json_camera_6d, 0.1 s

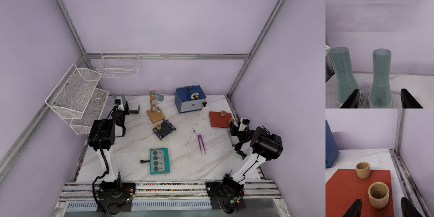R 519 106 958, 1 -66 75, 100 1 0, 54. L -292 -40 984, -6 -78 62, 100 -5 4, 52. Camera 882, 1 -63 -78
{"right": {"position": [0.519, 0.106, 0.958], "rotation": [0.011, -0.748, -0.664, 1.000, 0.012, 0.003], "gripper": 0.054}, "left": {"position": [-0.292, -0.040, 0.984], "rotation": [0.006, -0.620, -0.785, 0.998, -0.047, 0.044], "gripper": 0.052}}

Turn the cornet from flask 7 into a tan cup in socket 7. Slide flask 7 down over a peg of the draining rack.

{"right": {"position": [0.517, 0.102, 0.971], "rotation": [0.006, -0.742, -0.671, 1.000, 0.010, -0.002], "gripper": 0.054}, "left": {"position": [-0.293, -0.057, 0.994], "rotation": [0.002, -0.623, -0.782, 0.998, -0.043, 0.037], "gripper": 0.052}}
